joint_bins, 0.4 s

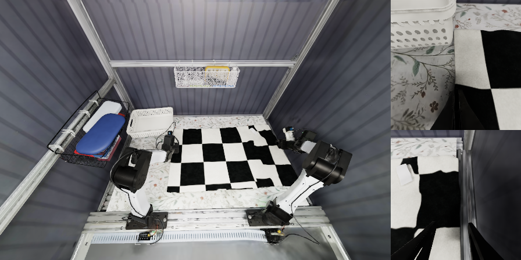R joints -39 119 74 -9 -27 -30, 434 -557 45, 69 1 -72, 0 -100 -1, 56. L joints -15 108 49 12 -11 -10, 436 214 23, 70 0 -71, 0 -100 0, 9. Camera -51 62 795, 63 -1 -77, -2 -100 0

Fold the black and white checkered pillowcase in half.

130 137 130 136 129 130 152 128 128 129 128 128 127 0
